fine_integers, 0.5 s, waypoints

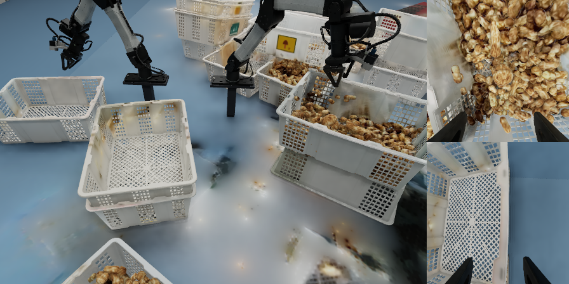R -71 -634 213, 35 -51 -78, -93 -13 -34, 56. L 291 586 396, 19 25 -95, 79 -61 0, 77. Camera 1200 188 911, -73 -4 -68, -6 100 0
-7131,-63430,21257,20438,-19878,9764,5572,29066,58615,39572,-26602,-13120,-4334,7681

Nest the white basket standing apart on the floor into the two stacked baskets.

-7680,-63089,19931,20357,-20301,9129,5534,29058,58604,39592,-26601,-13120,-4337,7761
